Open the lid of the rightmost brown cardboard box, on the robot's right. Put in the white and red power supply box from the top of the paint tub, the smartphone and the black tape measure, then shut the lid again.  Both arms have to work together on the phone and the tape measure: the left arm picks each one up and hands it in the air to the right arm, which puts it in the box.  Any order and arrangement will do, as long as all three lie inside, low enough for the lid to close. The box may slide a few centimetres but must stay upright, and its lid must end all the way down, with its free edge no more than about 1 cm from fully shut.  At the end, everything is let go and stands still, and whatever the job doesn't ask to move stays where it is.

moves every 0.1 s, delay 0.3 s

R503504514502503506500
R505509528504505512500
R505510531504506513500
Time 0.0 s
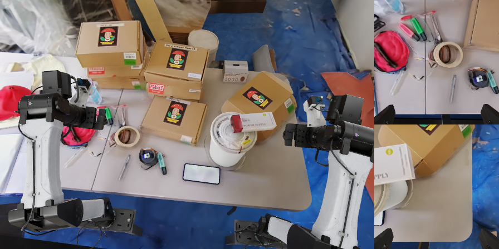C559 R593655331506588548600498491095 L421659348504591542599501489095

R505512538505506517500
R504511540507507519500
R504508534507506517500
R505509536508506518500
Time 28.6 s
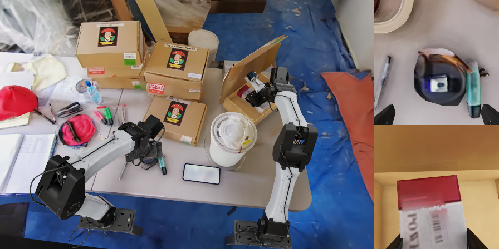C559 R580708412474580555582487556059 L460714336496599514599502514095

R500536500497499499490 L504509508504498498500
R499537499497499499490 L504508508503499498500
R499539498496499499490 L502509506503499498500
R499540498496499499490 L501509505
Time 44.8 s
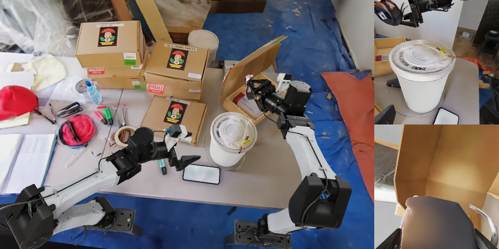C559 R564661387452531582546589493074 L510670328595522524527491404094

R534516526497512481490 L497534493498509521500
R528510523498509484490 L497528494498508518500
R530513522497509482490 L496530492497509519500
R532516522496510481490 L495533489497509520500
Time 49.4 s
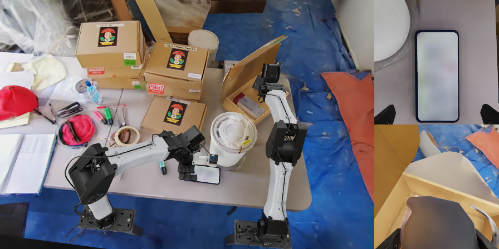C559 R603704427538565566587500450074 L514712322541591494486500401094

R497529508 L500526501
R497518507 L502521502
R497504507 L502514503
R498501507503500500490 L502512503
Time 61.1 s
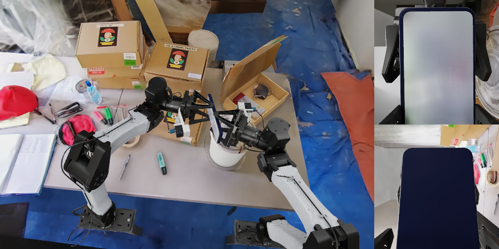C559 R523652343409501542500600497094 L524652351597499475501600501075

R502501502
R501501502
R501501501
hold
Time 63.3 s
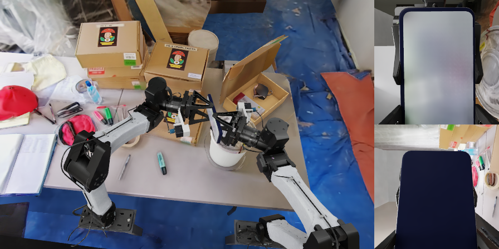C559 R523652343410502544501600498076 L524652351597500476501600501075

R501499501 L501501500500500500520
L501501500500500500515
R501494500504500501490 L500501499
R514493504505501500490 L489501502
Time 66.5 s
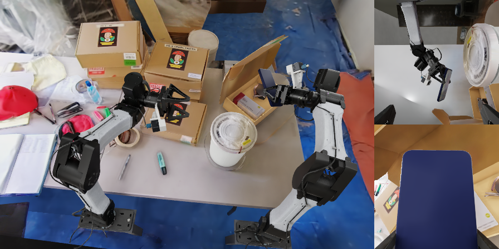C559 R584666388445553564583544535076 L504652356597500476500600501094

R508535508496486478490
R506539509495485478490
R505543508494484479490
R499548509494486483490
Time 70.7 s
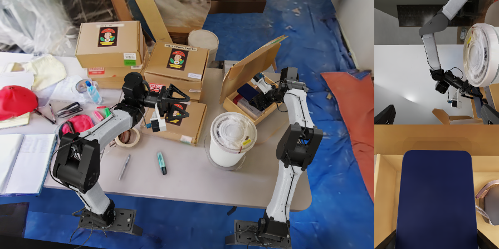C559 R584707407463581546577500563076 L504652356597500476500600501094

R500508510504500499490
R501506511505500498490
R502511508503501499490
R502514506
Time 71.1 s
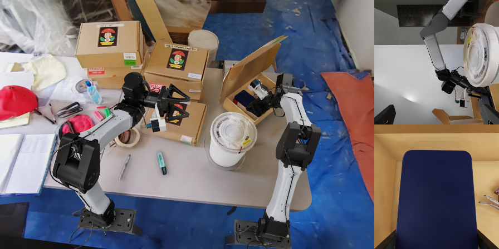C559 R583715404462582542577503564076 L504652356597500476500600501094

R501511506
R502511506
R501514505
R501516504
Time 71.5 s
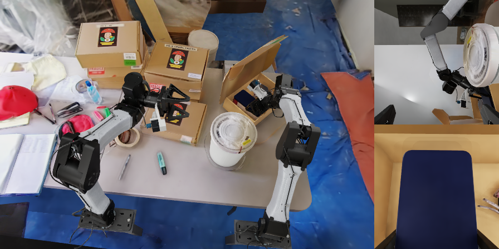C559 R583717406462581544577501564076 L504652356597500476500600501094

R501514505
R501511505
R501509504
R501508504
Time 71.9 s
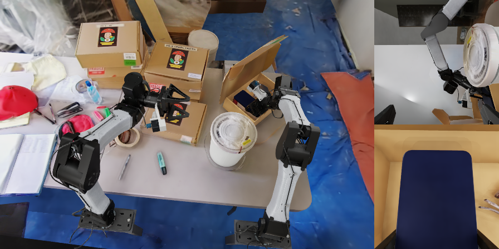C559 R583718406462581545577501564076 L504652356597500476500600501094

R501507503
R501506504
R501506503
R501505502
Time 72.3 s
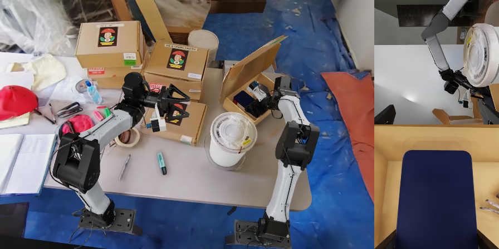C559 R583719406462581545577501564076 L504652356597500476500600501094

R501501502
hold
hold
hold
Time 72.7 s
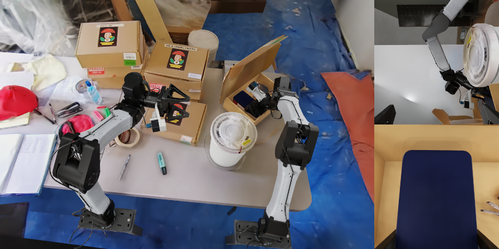C559 R583721407462581545577500564076 L504652356597500476500600501094

R501501500500500499519
R501501500500500499519
R501501500500500499515
R501501498
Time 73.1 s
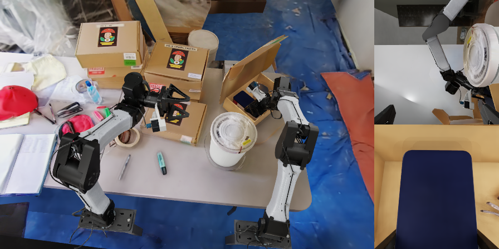C559 R583721407462581546577500563077 L504652356597500476500600501094

R501502498
R501502498
R501501498
R501501498
R502486497
R502470497
R505447494500502501500
R508429491500505502500
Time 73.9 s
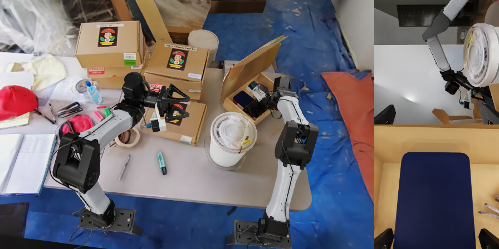C559 R583721407463581546577500563094 L504652356597500476500600501094

R507432490499512506500
R505434491500518510500
R504445494500523513500
R504454498501525515500
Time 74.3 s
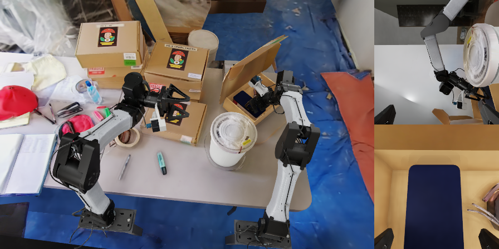C559 R583710408463581546578501562094 L504652356597500476500600501094

R503463501501526516500
R502467504502526517500
R502464506503526517500
R502459507505526518500
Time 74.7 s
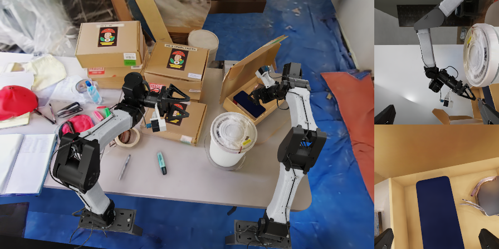C559 R583697407464577552588510546094 L504652356597500476500600501094

R502455507506525518500
R501454506507524518500
R500454505507523519500
R499455504507523520500
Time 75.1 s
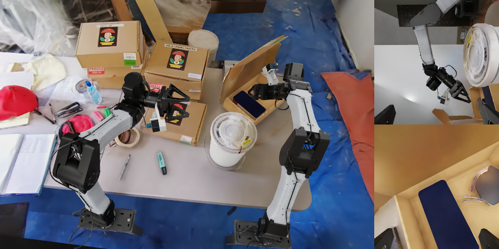C559 R583692407466573559594526522094 L504652356597500476500600501094

R498455504507522520500
R498454504508522521500
R498453503508521521500
R498453501508520522500
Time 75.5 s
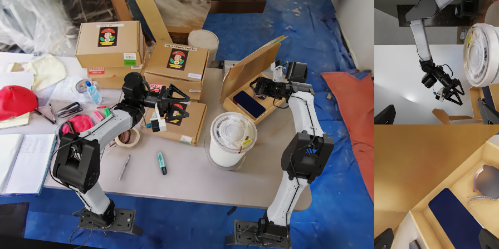C559 R583685408467567567590543501094 L504652356597500476500600501094

R499452500508520522500
R499453499509519523500
R498453498509518523500
R498453498509517524500
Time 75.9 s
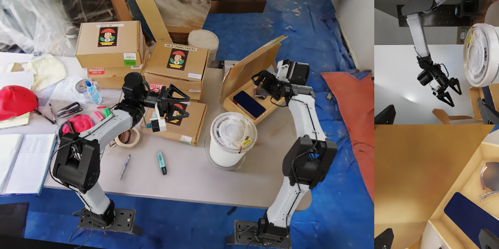C559 R581677408468559574578561485094 L504652356597500476500600501094

R498452497509516524500
R498452496509516525500
R498452494509515525500
R497452493510514525500
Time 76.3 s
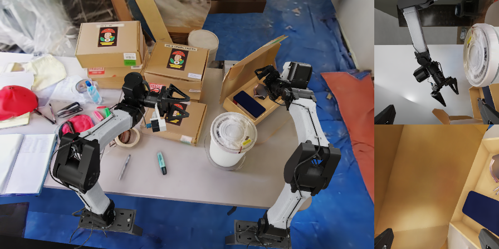C559 R580670407469551581558577474094 L504652356597500476500600501094

R497452494510514526500
R496453495510513526500
R494461512510510521500
R492470527509507515500
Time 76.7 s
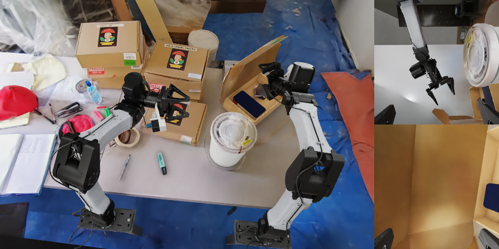C559 R578663405470542586533589469094 L504652356597500476500600501094

R492477534508505509500
R493486537507504505500
R496493531505504503500
R498493526506504501500
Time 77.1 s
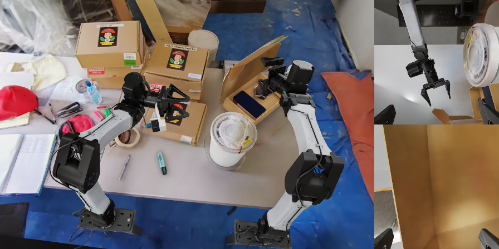C559 R575656409469532590512595470094 L504652356597500476500600501094

R500489520506503500500
R500487517507503500500
R501486515506503499500
R501488514506502499500
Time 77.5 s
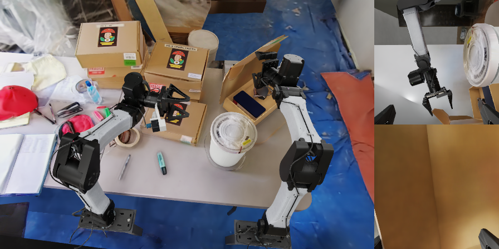C559 R572659418469531590508595469094 L504652356597500476500600501094

R500489513506502499500
R501490511505502499500
R500490511505502499500
R500489512505502499500
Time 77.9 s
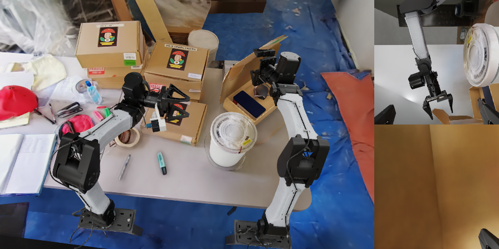C559 R571659422470530590507595471094 L504652356597500476500600501094

R501489510505502499500
R502490508505502499500
R503490505504502499500
R503489504505502499500
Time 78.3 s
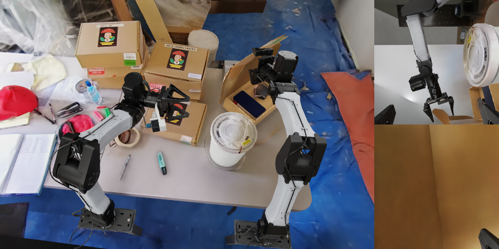C559 R570660424470530591507595471094 L504652356597500476500600501094

R503488504505501499500
R503488504505501499500
R502489503504501499500
R502491503504501499500
R502495502
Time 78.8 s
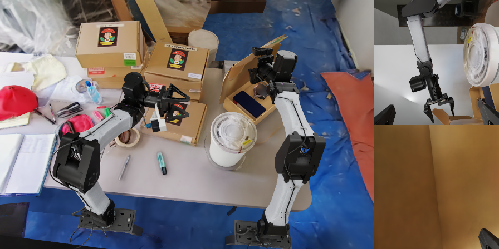C559 R570660425471529591507596471094 L504652356597500476500600501094

R501498501
hold
hold
hold
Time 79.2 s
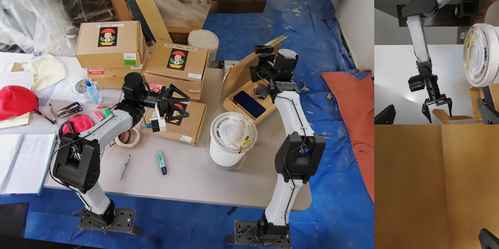C559 R570657426472526592507596475094 L504652356597500476500600501094

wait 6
R508509489498499500500
R517516479496498499500
R522522469495497499500
R520507472497498499500
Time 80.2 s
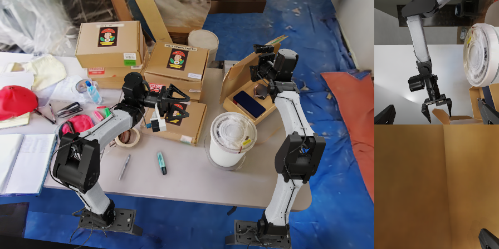C559 R571657426472526592507597475094 L504652356597500476500600501094

R520511471495498499500
R518515470494496499500
R520520462492495499500
R514516469493496500500
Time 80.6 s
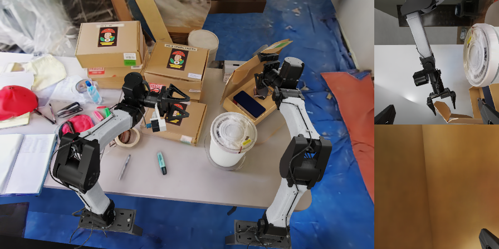C559 R577663420472529591509596472094 L504652356597500476500600501094

R513517468492495499500
R513516466492494499500
R516516460491493498500
R512508467494494499500
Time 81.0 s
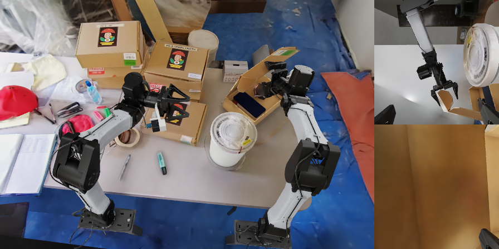C559 R585669413472534590512594468094 L504652356597500476500600501094

R512509467493494498500
R510513466491493497500
R513519461488492497500
R509515466490494498500
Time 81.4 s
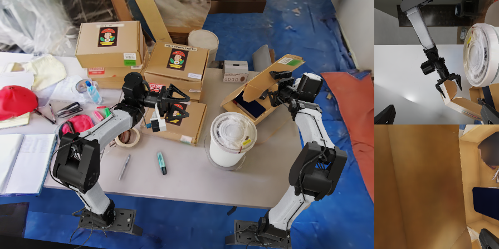C559 R592675405470542586515591461095 L504652356597500476500600501094

R508519466488494498500
R507523466487493497500
R510526464485492496500
R506519470489493498500
